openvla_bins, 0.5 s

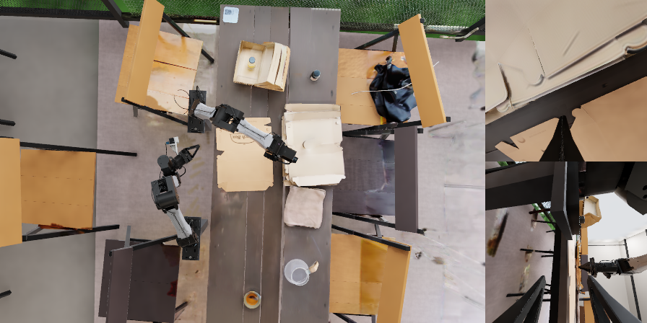R -224 -69 1976, 77 -61 18, 19 -5 -98, 61. L 155 -49 1955, 9 8 99, -47 88 -3, 0. Camera 1987, 0 -3 -100

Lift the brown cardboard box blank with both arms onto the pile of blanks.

127 126 130 127 129 126 163 129 128 128 129 128 128 0
